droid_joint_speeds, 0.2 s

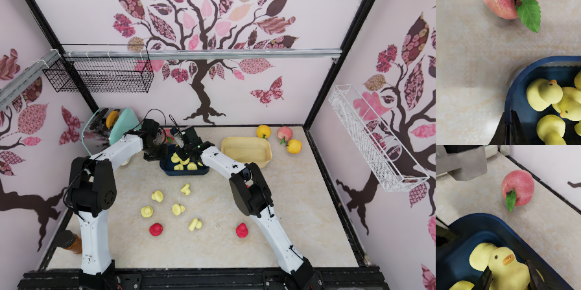R joints 38 145 125 -19 -2 -10, 531 112 81, 59 49 -64, 71 -69 12, 35. L joints -11 127 102 -44 3 -12, 501 205 51, 34 -10 -93, 2 -99 12, 6. Camera -64 -53 796, 65 -1 -76, -2 -100 0

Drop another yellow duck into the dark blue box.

[0.00, -0.01, -0.01, 0.03, 0.00, 0.01, 1.00, 0.00, 0.00, 0.00, 0.00, 0.00, 0.00, 1.00]
